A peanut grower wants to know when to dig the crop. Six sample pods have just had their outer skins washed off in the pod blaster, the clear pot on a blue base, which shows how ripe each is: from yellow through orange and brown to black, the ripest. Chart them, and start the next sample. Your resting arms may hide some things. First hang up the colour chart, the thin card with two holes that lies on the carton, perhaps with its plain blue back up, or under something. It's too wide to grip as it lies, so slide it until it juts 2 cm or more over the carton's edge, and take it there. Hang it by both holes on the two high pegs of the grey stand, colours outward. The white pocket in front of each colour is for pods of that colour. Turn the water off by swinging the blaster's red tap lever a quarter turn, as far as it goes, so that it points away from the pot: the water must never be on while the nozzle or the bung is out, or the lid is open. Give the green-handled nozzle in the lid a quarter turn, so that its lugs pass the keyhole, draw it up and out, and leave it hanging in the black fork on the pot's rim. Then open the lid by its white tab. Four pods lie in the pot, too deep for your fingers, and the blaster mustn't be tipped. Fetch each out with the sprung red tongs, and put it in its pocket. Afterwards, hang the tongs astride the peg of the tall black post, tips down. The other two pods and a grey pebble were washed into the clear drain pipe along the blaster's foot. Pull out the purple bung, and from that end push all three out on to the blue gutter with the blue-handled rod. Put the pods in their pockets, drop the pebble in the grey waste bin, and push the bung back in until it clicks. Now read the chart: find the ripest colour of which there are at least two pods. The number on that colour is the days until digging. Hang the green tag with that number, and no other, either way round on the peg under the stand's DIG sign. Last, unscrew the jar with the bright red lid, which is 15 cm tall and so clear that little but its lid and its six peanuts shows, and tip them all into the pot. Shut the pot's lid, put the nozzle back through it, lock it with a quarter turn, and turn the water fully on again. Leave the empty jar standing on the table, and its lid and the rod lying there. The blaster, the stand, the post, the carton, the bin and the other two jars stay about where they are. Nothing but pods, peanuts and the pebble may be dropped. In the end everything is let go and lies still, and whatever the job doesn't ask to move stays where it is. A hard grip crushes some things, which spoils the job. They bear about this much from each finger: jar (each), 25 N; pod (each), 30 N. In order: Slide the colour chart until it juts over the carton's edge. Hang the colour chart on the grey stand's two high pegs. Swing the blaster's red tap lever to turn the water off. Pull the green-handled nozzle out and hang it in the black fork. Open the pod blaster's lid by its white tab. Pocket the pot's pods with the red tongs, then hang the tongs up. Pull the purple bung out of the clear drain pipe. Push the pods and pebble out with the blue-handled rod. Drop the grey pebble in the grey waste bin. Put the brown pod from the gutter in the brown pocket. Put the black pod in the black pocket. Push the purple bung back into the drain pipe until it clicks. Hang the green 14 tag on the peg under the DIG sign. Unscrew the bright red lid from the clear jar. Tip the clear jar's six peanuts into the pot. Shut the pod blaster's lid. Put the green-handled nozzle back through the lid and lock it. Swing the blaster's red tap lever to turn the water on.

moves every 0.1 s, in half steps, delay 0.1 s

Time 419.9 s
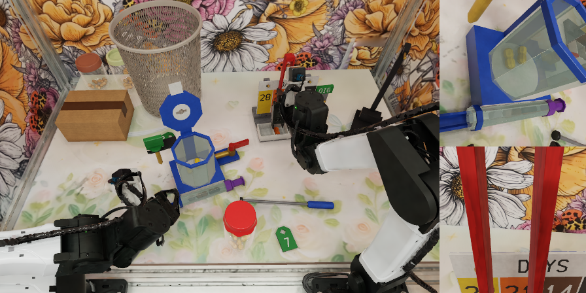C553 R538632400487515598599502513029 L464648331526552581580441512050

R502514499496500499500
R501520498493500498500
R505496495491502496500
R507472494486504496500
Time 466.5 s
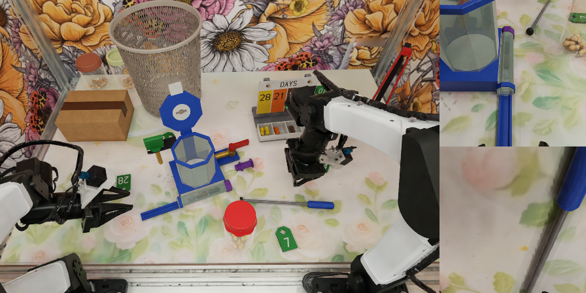C553 R543659345489599500508500400040 L442646327584545531535499406036

R573528457508522506500
R556526463508518506500
R545522469506516507500
R524512483506510507500
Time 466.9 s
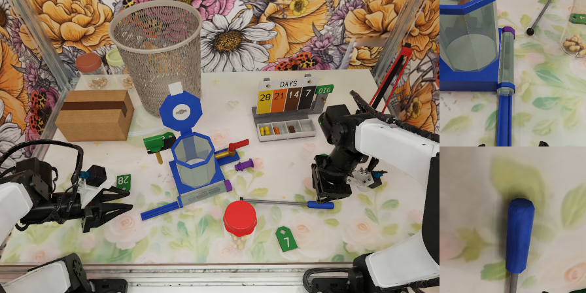C553 R556664336489599500495500400040 L442646327584545531535499406036

R507502496508506506500
R497498503508502506500
R497498503508502506500
R496498501506502507500
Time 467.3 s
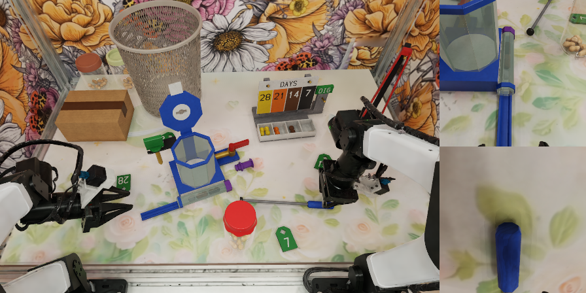C553 R559665335489599501491500400040 L442646327584545531535499406036

R496498499506502507500
R494496500505502505500
R496498501
hold
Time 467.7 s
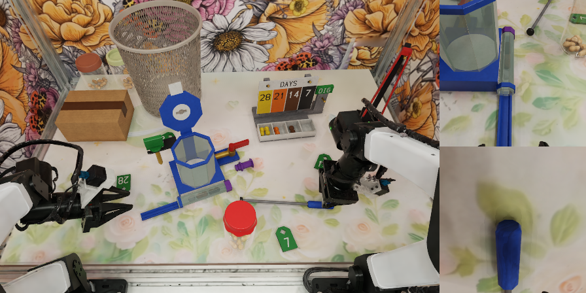C553 R559665335487599503492502400040 L442646327584545531535499406036

hold
hold
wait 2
R498520509502502501500
R493538521508502500500
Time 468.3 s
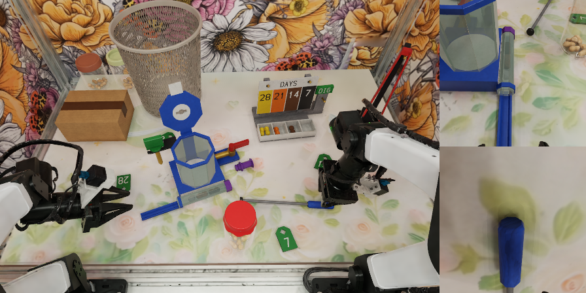C553 R558665335487599504492503400040 L442646327584545531535499406036

R495550518506502500500
R494552514
R496546509500502500500
R497540505
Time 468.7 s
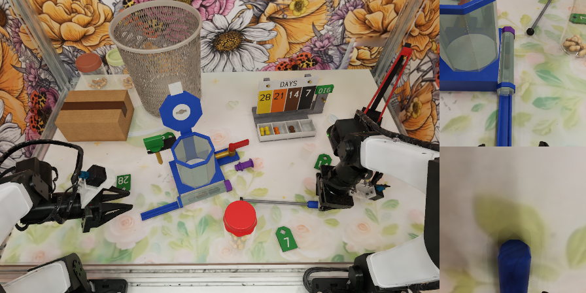C553 R558672336486599506490504401040 L442646327584545531535499406036

R498526501498500499500
R497516497496500499500
R498508499
R498506499
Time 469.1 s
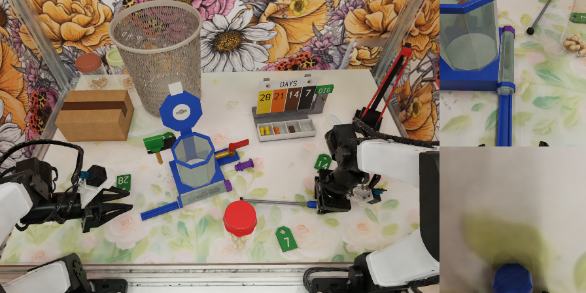C553 R558676335487599505490504401040 L442646327584546531535499406036

R498504499
R498504499
R498504499498500501468
R498504499498500501468
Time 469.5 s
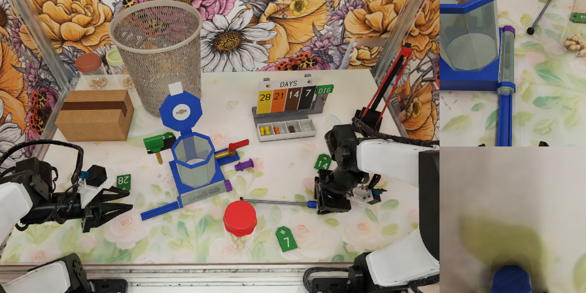C553 R558676335486599504490503401033 L442646327583546531535499406036

R498504501500498500484
R498504501499498498492
R498504501499498498492
R498504501499500498492
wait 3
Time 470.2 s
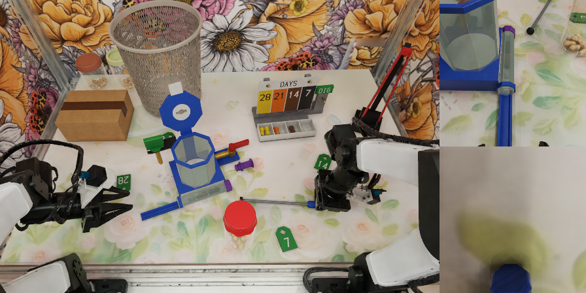C553 R558676335486599504489503401018 L442646327583546531535499406036

hold
R499504496498498499490
R499504490496496499490
R504488499495490497490
R506470507495484497490
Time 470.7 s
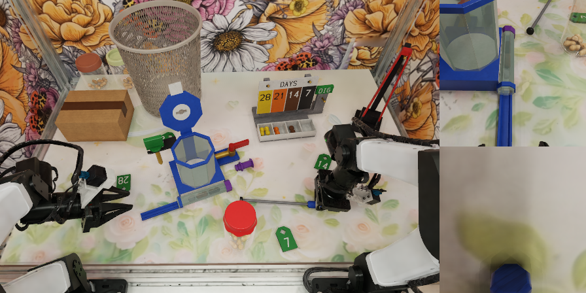C553 R558676335486599504489502401018 L442646327583546531535499406036

R509468547496470495490
R514470585500460494490
R516480608502454491490
R520484609499452490490
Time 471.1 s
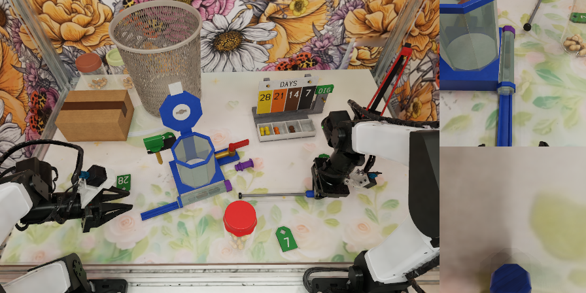C553 R557673345486599501502501400018 L442646327583546531535499406036

R521484598499458490490
R523482589500464492490
R515486567500472492490
R507488554500480494490
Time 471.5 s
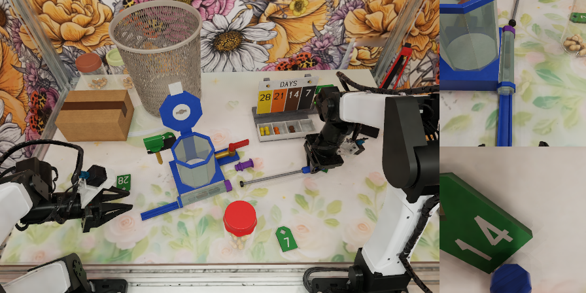C553 R558672363489599500520503402018 L442646327583546531535499406036

R496492524500486494490
R489496505501492496490
R492494494499494496490
R494494493
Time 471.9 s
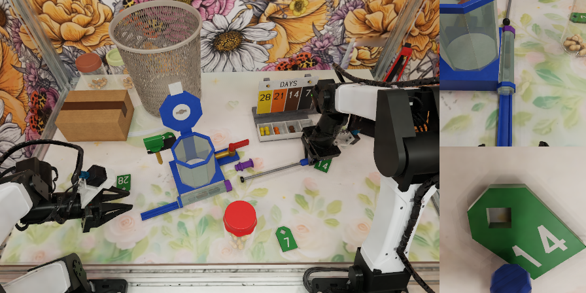C553 R557672368489599501525503403018 L442646327583546531535499406036

R503494495
R505494496
R505494495
R505494495
R505494496
R503494497
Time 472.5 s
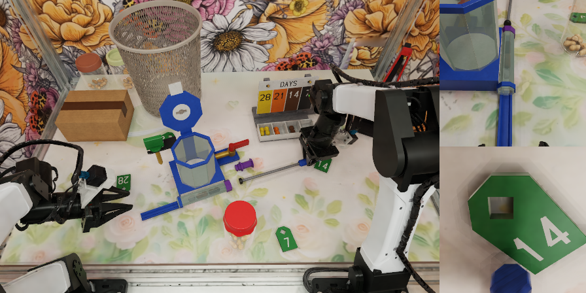C553 R557672368490599500526503404018 L442646327583546531535499406036

R502494499
R501494502
R501494502
R499494502
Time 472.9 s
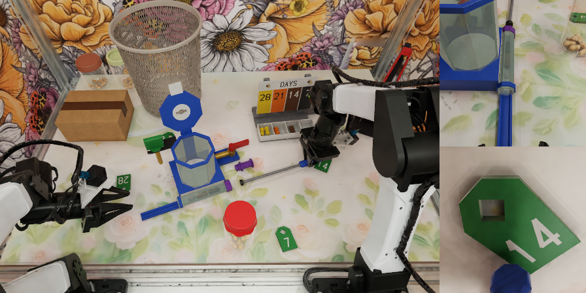C553 R557672367491600499526501403018 L442646327583546531535499406036

R499494504
R499494504
R499494504
R499494504
R499494504
R490492507504498501490
R479492512506494500490
R469490515506492500490
R466490518506490500490
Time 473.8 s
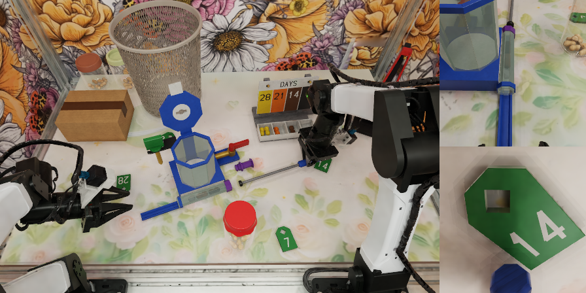C553 R555672367491600499529502404018 L442646327583546531535499406036

R474492518506494500490
R482496511504496501490
R493502506
R497504505
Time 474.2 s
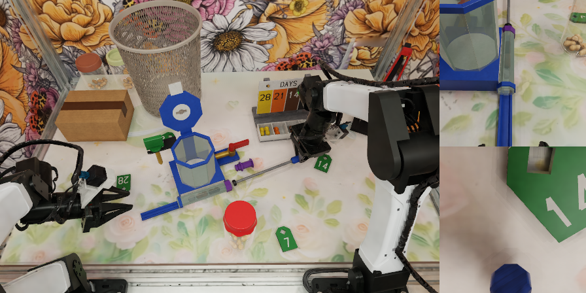C553 R551670369491600502533505406018 L442646327583546531535499406036

R499504504
R499504504
R499504504
R499504504
R499504504
R499504504
R499504504
R499504504
hold
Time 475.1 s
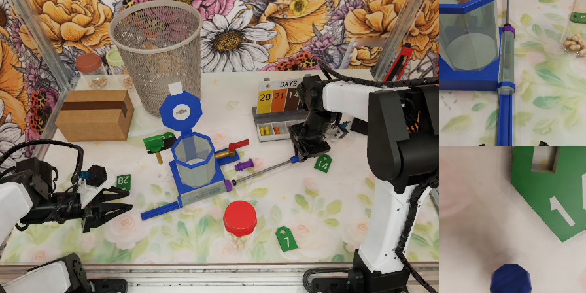C553 R551670370491600503533506406018 L442646327583546531535499406036

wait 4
R499504498
R501504498
R501506496
R500506494496500499490
R502506493
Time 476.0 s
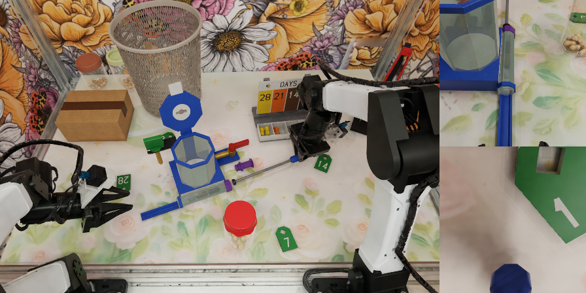C553 R551670370491600503533506406018 L442646327583546531535499406036

R502508493
R502504493
R502502493
R502502493
R502502493
R502502493
R502502493
R500502494
R502502493
R500502494
R500502494
R500502494
R501500496
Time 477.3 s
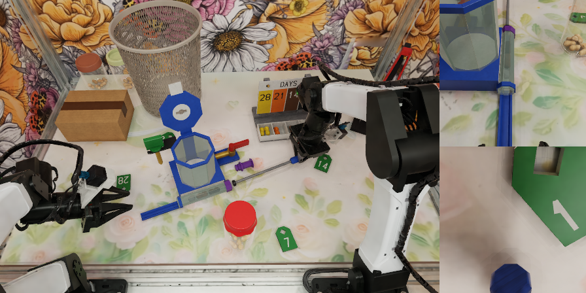C553 R551671370491600502533505406018 L442646327583546531535499406036

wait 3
R496498501
R490498503500498500490
R485496504502496499490
R479496506502494499490
R476496509502494499490
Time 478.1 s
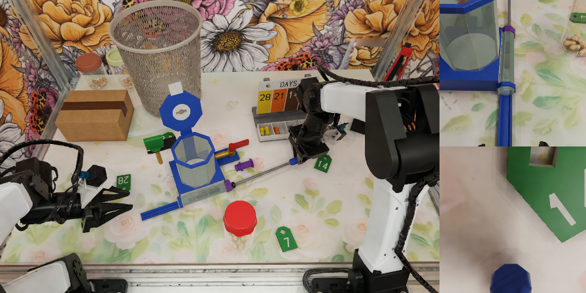C553 R550671369491600501535504406018 L442646327583546531535499406036

R477496513504494501490
R479496512
R480498510
R482498509
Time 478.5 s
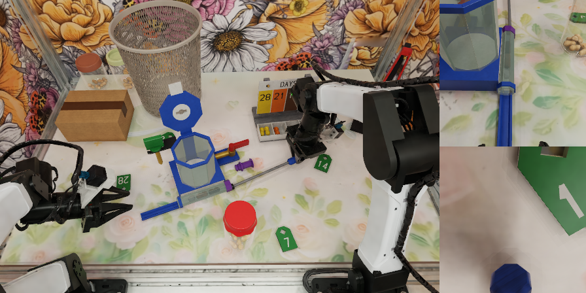C553 R549671369493600502537504407018 L442646327583546531535499406036

R482500509
R482498509
R483500507
R485500504
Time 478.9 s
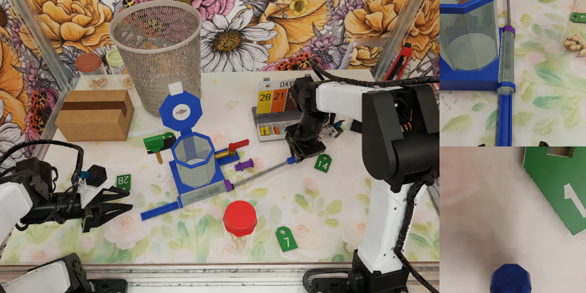C553 R549671370494600502537504407018 L442646327583546531535499406036

R487500504
R487500504
R488500501
R488500501
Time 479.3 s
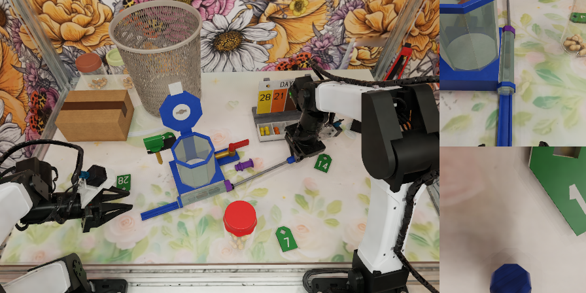C553 R548671370494600502538505408018 L442646327583546531535499406036

R488500501
R488500501
R488500501
R490500501
R492500500
R492500500
R494500500
R493500498
R493500498
R493500498
R493500498
R493500498
R493500498
R493500498
R493500498
R507500496497506503490
R519500493497508503490
R537496490497514503490
R553494489499520504490
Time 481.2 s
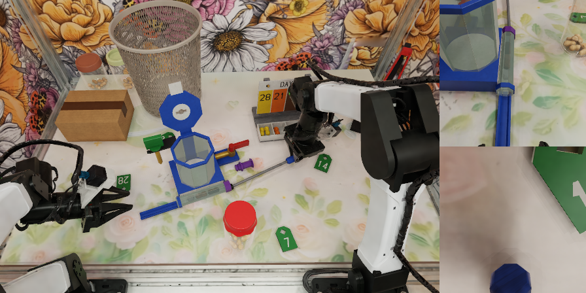C553 R548671370493600502538505408018 L442646327583546531535499406036

R551494490499518502490
R548490493501512498490
R546484502504506491490
R546482502506506490490
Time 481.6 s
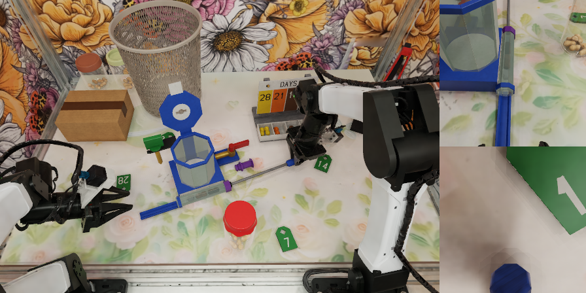C553 R548672368488599500533504406018 L442646327583546531535499406036

R547482503506506490490
R547482503506506490490
R542482503506506490490
R535486500506502490490
R522496496501498489490
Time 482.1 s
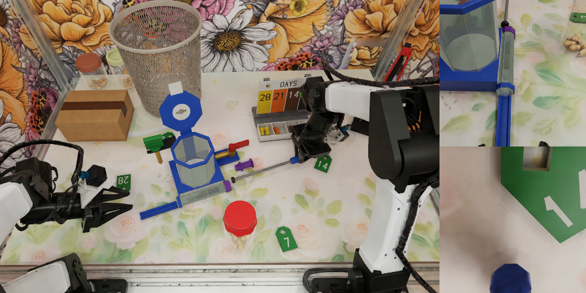C553 R551670369487599502529506405018 L442646327583546531535499406036

R515506494497496490490
R511508495498496492490
R507508494496496495490
R505508495
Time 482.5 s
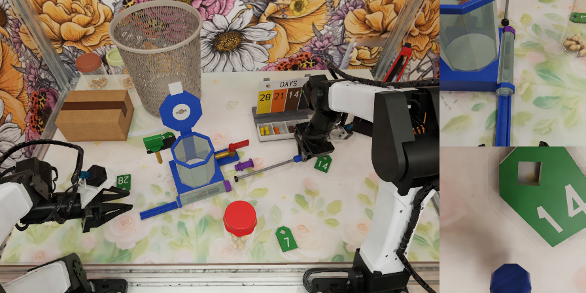C553 R553669369490599504529507405018 L442646327583546531535499406036

R501506496
R501506496
R499506496
R499506498
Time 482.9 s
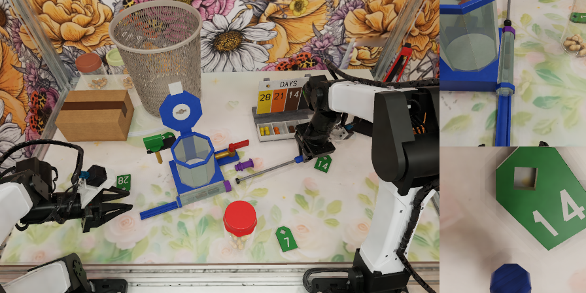C553 R554670369491600503531506405018 L442646327583546531535499406036

R499506498
R499506498
R498504499
hold
hold
